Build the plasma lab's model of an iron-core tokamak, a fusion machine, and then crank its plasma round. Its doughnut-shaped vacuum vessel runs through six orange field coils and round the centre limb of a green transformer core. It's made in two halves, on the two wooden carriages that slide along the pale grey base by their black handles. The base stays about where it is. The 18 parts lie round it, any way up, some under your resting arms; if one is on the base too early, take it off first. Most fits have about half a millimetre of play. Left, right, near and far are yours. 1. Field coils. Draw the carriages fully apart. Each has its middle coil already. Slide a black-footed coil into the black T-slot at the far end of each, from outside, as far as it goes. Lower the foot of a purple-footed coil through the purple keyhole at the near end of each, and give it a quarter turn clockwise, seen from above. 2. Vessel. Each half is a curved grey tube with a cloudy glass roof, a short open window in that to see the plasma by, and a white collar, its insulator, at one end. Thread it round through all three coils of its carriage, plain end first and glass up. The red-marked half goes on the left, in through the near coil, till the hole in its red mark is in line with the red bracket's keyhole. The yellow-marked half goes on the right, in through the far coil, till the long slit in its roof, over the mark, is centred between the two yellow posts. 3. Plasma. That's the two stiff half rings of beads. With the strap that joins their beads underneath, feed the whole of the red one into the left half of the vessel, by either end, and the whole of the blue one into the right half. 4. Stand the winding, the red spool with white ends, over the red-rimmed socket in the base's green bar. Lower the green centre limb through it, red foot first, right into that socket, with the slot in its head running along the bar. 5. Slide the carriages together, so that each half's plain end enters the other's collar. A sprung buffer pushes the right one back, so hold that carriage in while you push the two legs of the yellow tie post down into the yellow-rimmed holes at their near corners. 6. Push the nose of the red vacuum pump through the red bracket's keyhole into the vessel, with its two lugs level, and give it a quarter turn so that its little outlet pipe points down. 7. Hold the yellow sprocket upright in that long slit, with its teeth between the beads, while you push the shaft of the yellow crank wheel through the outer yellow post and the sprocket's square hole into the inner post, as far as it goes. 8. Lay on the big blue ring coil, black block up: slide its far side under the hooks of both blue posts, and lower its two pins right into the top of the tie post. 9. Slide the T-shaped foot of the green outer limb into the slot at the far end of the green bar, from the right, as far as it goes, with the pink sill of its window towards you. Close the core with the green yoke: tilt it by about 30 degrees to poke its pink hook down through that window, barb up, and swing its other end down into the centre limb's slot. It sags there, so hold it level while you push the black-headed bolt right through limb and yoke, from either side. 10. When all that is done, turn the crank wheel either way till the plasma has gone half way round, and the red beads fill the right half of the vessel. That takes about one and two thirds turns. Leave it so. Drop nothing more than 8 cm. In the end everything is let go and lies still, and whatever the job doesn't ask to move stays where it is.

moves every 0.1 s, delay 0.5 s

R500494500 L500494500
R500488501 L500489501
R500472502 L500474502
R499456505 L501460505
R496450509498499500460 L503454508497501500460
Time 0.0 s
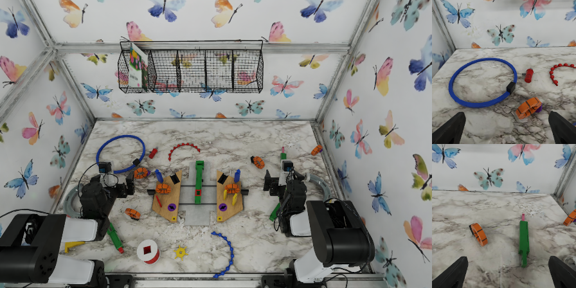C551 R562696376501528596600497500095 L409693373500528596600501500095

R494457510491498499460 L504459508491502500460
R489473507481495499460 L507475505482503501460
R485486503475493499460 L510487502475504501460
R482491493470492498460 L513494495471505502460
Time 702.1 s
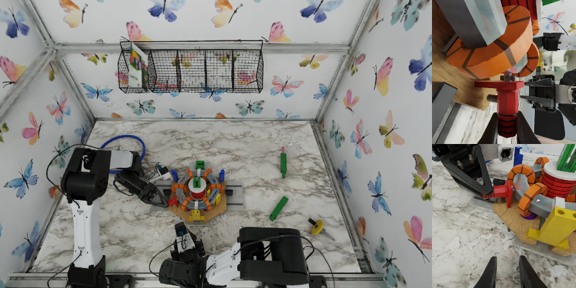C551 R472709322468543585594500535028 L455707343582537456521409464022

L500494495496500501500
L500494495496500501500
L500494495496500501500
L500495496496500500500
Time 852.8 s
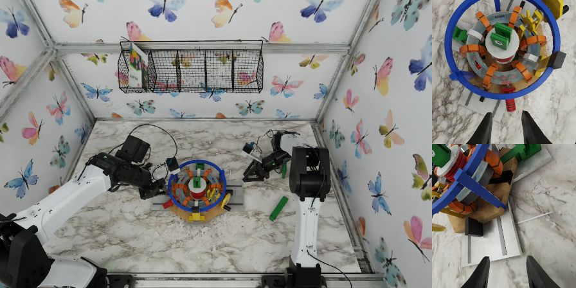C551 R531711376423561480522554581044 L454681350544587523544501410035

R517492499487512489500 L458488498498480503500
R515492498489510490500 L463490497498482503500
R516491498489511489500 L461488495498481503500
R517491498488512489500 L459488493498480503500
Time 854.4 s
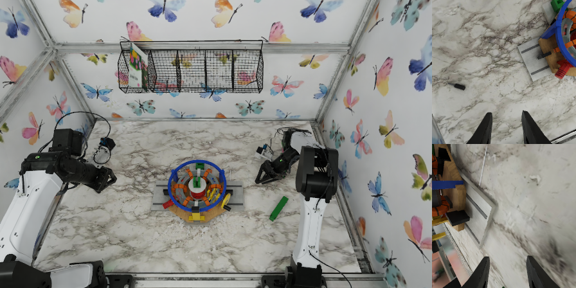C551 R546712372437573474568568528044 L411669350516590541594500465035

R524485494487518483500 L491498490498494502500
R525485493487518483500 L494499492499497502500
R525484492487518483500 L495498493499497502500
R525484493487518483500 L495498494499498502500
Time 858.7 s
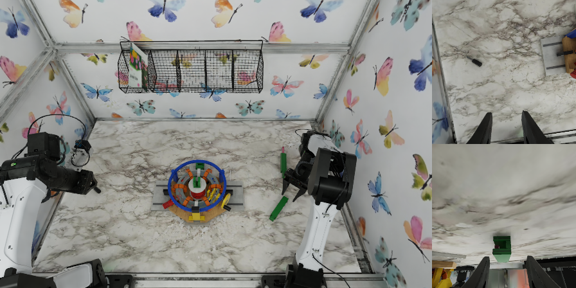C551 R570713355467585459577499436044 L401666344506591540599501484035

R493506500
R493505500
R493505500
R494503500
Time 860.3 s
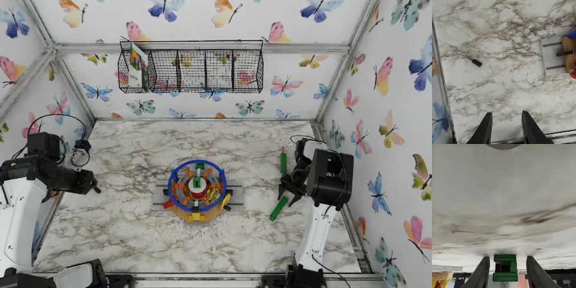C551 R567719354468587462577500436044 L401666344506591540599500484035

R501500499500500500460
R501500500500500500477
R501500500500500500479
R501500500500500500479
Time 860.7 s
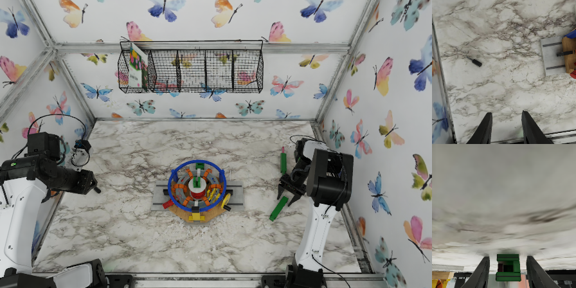C551 R567719354467587462577501436044 L401666344506591540599500484035

R501500500500500500479
hold
hold
hold
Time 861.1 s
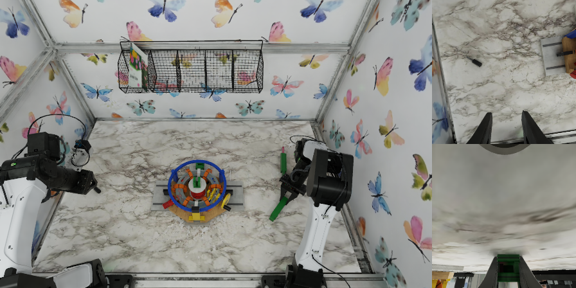C551 R567719354467586462577501436022 L401666344506591541599501484035

hold
R501498500 L502502505501502500500
R501496500 L504504511501505499500
R500491500 L510508523501511498500
R500485500 L516512533502516496500
R500485500 L515509528503515497500
R499482502501499501490 L517508530505516497500
R497481503502497502490 L520507532506518497500
R497482503502497503490 L520508531506518497500
R493482506505493504490 L522512533506519496500
R489484510508490506490 L523513533507520496500
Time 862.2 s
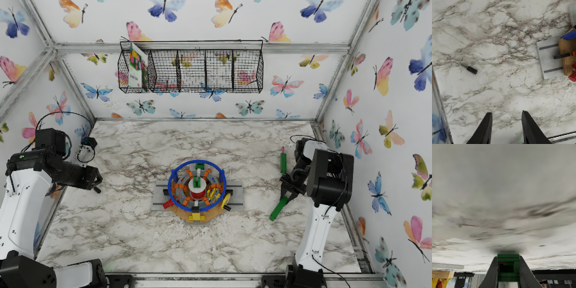C551 R567717354468587463577501436022 L404671352513591538597496475035

R488486510508490506490 L523511530506519496500
R486487513510488507490 L525514531507520495500
R485488516512486508490 L527514530508521495500
R486489516512487507490 L526513527508519495500
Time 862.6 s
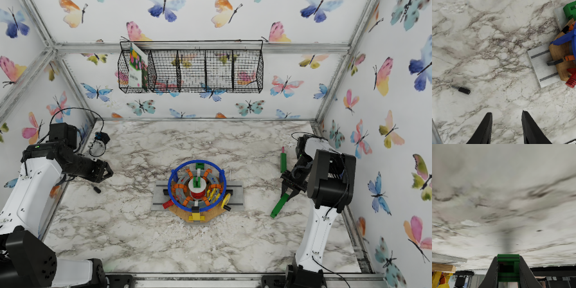C551 R567714355468588465577503437022 L408674360521590538592494462035

R485489519514486507490 L528515526508520495500
R485488521516485507490 L530516527508520494500
R486489521515486507490 L528515524508519494500
R485488522516486507490 L529518522508519494500
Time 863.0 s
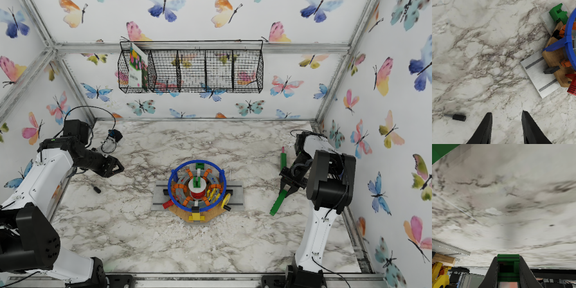C551 R564711358466589469582511444022 L415680369532587537584492447035

R485488522517485507490 L531520521508520493500
R485488521516486507490 L529518519508519493500
R484486522517485507490 L531521517508519493500
R483485523518485507490 L532522515509520492500
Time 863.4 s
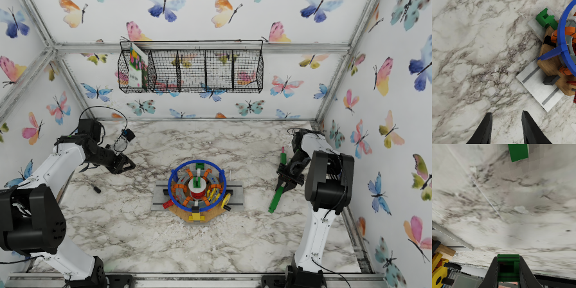C551 R561709361465590474587521456022 L423686377542584534573490432035

R484486521517486506490 L531520513509518493500
R483485522517485506490 L532523512509519492500
R483484522518485506490 L533524510509519491500
R484485522517486506490 L531522509508518492500
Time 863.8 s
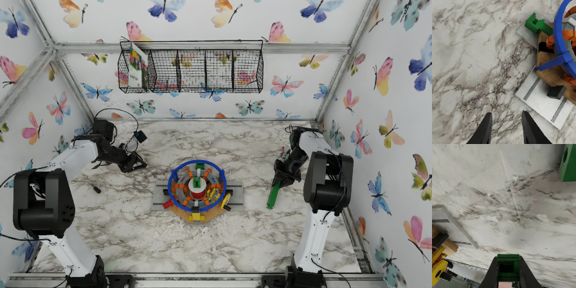C551 R558707365462591481591532472022 L431695383554579529558490419035

R482483522518485506490 L533525506509518491500
R480481523520483507490 L534525504509519490500
R482483521517485506490 L527519502508516491500
R480480522519484506490 L522516500506513493500
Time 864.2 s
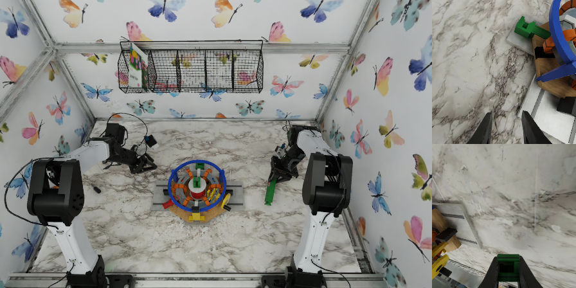C551 R554704369460591487592538488022 L440703387563574524544493410035

R479478524521483507490 L518511499506511494500
R476475524523481507490 L514506499505508495500
R474472525525479507490 L510504498503506496500
R474471525526478507490 L506503496501504497500
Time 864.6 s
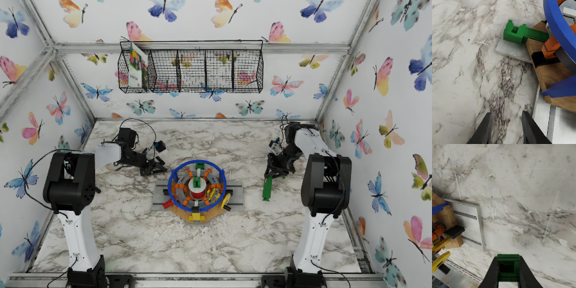C551 R551702372458591492591542503022 L448711389570569519530495405035

R473470525526478507490 L505502495499503497500
R473470524526479507490 L504503495499502498500
R473469523526479507490 L504504494498502498500
R472467521526478507490 L503504495498502498500
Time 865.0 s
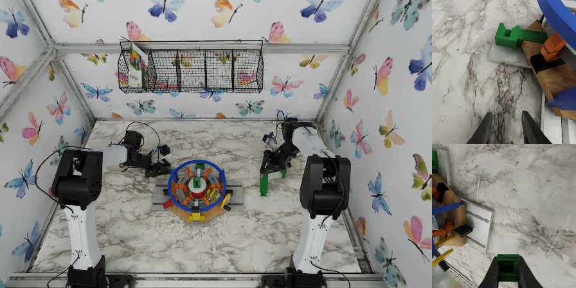C551 R546697377455589500586544525022 L453714390574565517522500402035

R472466521527478507490 L503504495
R471465521527478507490 L502503496
R469466520527478507490 L501501497
R463470522526478509490 L500500498
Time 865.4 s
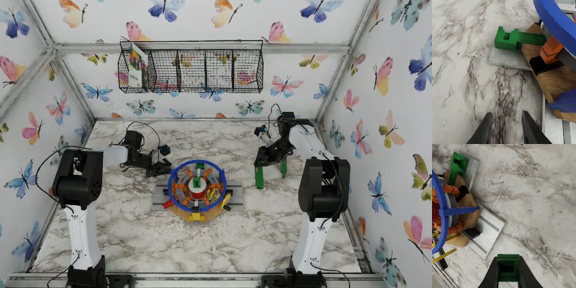C551 R540692380451587506579541546022 L453714391575564517521501402035

R458474523525477510490 L499501498
R452480524522477512490 L499501498
R448487526520477514490
R458497522514482512490
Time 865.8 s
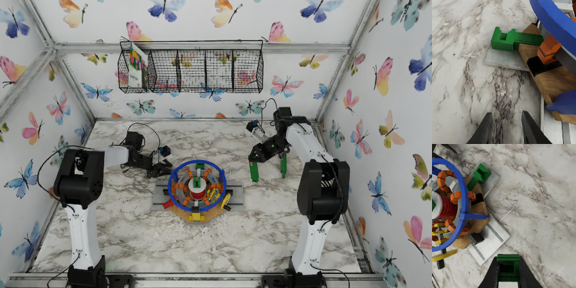C551 R533686384445582513564532569022 L454715390577562515519500402035

R458505519512482512490
R455505517512482512490
R460500517512484511490
R455500515513483513490
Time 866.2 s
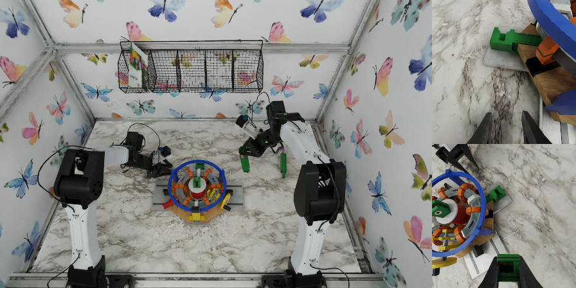C551 R522678389436575516546521586022 L454715389577563514519499402035

R453501513513481514490
R461501513512484512490
R459503510512484513490
R460503507511484513490
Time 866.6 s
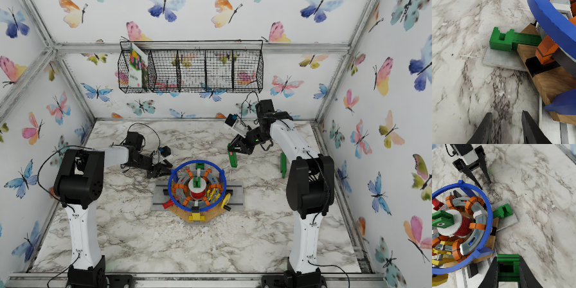C551 R511681392428568511531517593022 L454715389577563514519499402035

R465501508511486512490
R468503508510487511490
R472504506508489510490
R479507506507491509490
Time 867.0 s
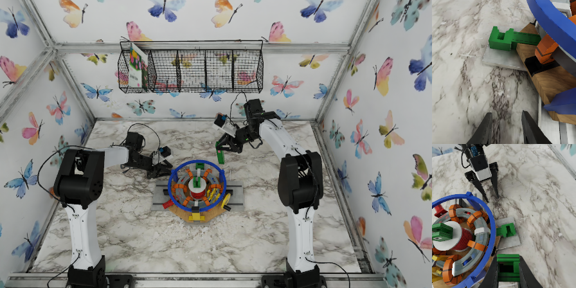C551 R501682394421562506517512598022 L454715389577563514519499402035

R484512506505494507490
R488510505504495506490
R490514504503496505490
R491518503501496504490
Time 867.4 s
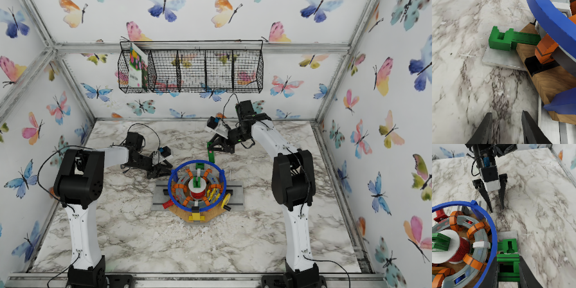C551 R493682395417556501505506600022 L454715389577563514519499402035

R491521502501497504490
R491521502500497504490
R491520502500497504490
R491517503501497504490
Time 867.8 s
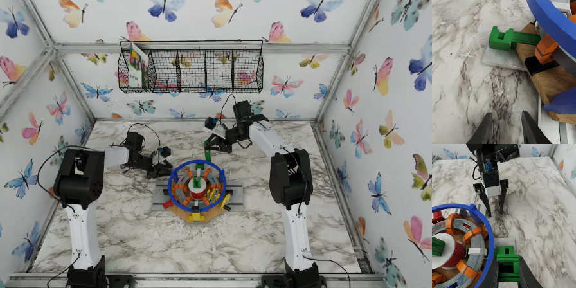C551 R491682396415553501503502600022 L454715389577563514519499402035

R491515502501497504490
R492515501500497504490
R492513501500497504490
R492511502500497504490
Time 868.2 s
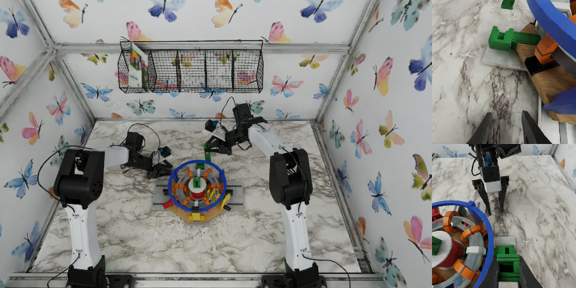C551 R491686396415553501502502600022 L454715389577563514519499402035

R492511501500497503490
R492511501500497503490
R493510501500497503490
R495505500500498502490
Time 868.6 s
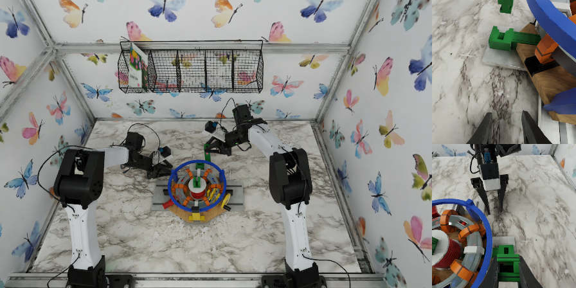C551 R491687396415553501502501600022 L454715389577563514519499402035

R497499501
R499496501
R499496501
R500497501
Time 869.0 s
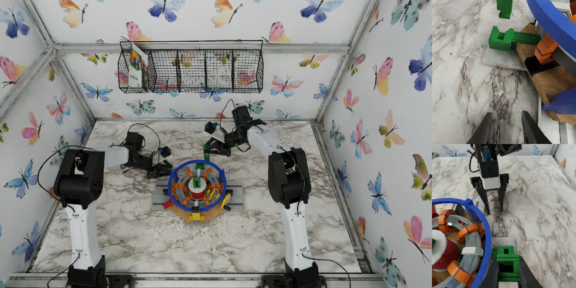C551 R490689396415552500501502600022 L454715389577563514519499402035

R500497501
R500497501
R500497501
R500497501
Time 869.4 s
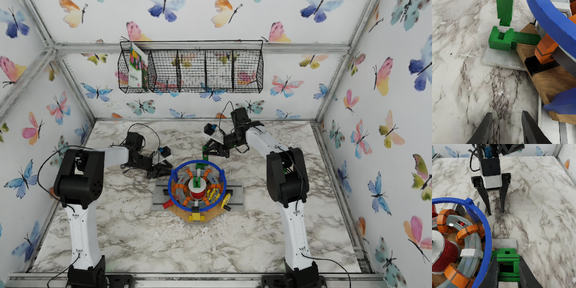C551 R489690396414551498500502600022 L454715389577563514519499402035

hold
hold
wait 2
R500500500500500501490
R499501499500499503490
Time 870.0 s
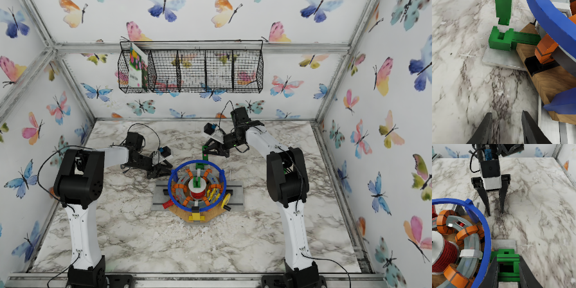C551 R488690396414550499500502600022 L454715389577563514519499402035

R499501499500499503490
hold
R500503499
R500504499
R501504498
R501505499
R501504499
R501502500
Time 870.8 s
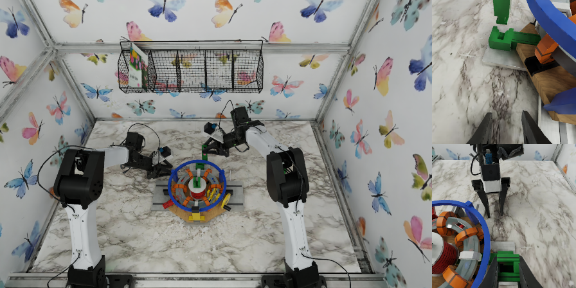C551 R488689397413549499499500600022 L454715389577563514519499402035

R501502500
R501502500
hold
hold
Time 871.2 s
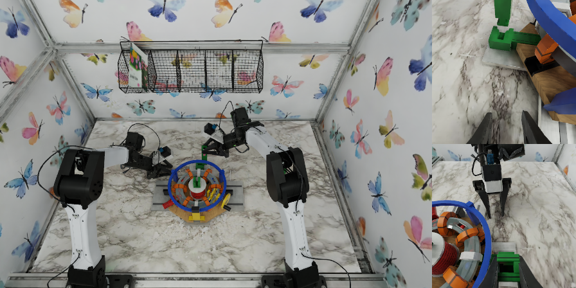C551 R488689396412548498498501600022 L454715389577563514519499402035

hold
hold
hold
R500501501
R500502501
R500503501
R500503501
R500503501
R500503501
R500502500
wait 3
R500501500499501499490
R500503501
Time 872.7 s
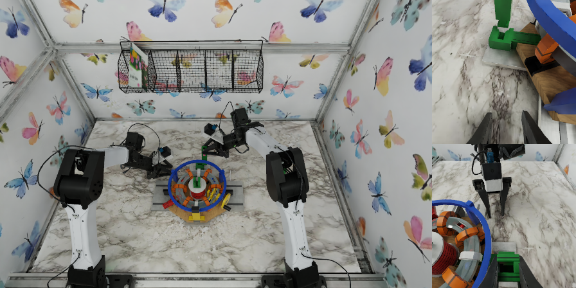C551 R488690396412548498498501600022 L454715389577563514519499402035

R501504501
R501505501
R501506501
R500506501
R500504501
R501504501
R501504501
R501504501
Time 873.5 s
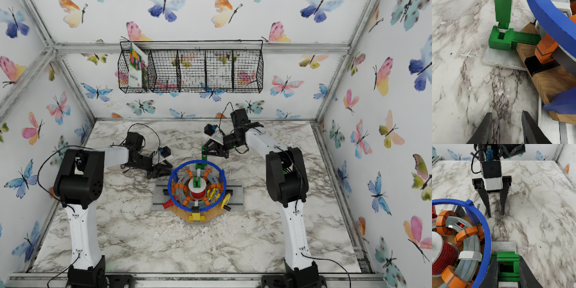C551 R488691396412548498498501600022 L454715389577563514519499402035

R501504500
R501504500
R501504500
R501504500
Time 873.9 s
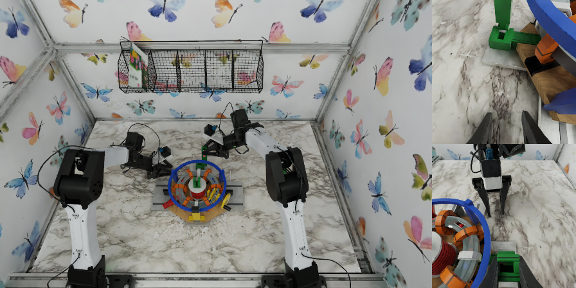C551 R488691396412548498498501600022 L454715389577563514519499402035

R501504500
R501504500
R501504500
R501503500
R501503500
R501503500
R501503500
R501503500
R501503500
R501503500
R501503500
R501503500
R501503500
R501503500
R500504500
R500506499499501498490
R500506500
R501505500
R500505499
R500505499
R500505499
R500505499
R500505499
R500505499
R500499499
R500494498
R500492498
R500489499
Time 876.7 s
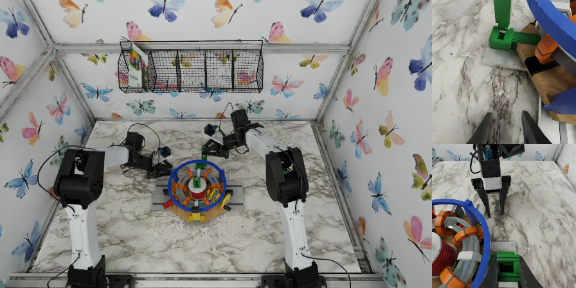C551 R488691396412547498499502600022 L454715389577563514519499402035

R500491499
R500492499
R500494499
R500496499
R500498499
R500500499
R500501499
R500503499
R500503499
R500503499
R500503499
R500503499
R500503499
R500503499
R500503499
R500503499
R500505499
R500506499
R500506499
R500506499
R500506499
R500506499
R500506499
R500506499
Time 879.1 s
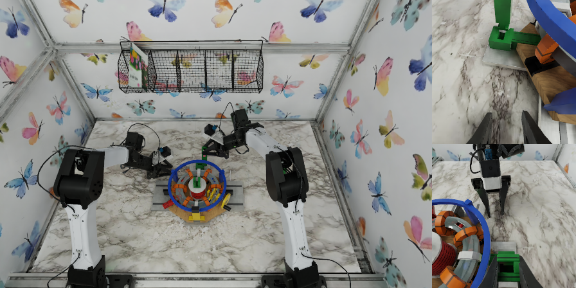C551 R488691396412547498499502600022 L454715389577563514519499402035

R500506499
R500506499
R500500498
R500495498
R500492498
R500490499
R500491499
R500493499
R499495499
R499497499
R499499499
R500500499
R500502499
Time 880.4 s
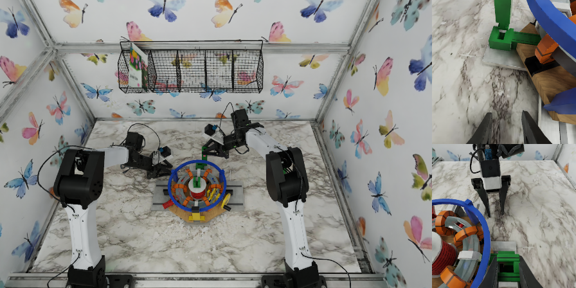C551 R488691396412547498499502600022 L454715389577563514519499402035

R499504499
R500504498
R500504498
R499504498
R499504498
R499504498
R499504498
R499504498
R499504498
R500499498
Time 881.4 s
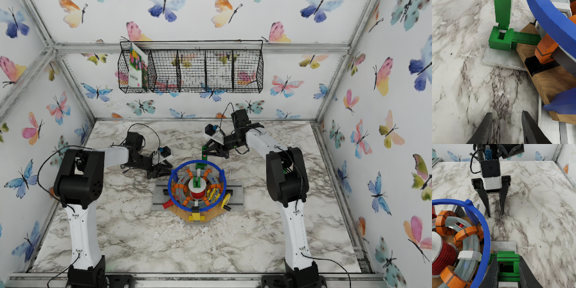C551 R488691396412547498499502600022 L454715389577563514519499402035

R500495498
R500493498
R500490499
R500491499
R500493499
R500495499
R500497499
R500499499
R500501499
R500502499
R500504499
R500504499
R500504499
R500504499
R500504499
R500504499
R500504499
R500504499
R500504499
R499500499
R498495498
R498493499
R498490499
R498492499
R498493499
R499495499
R498497499
R499499499
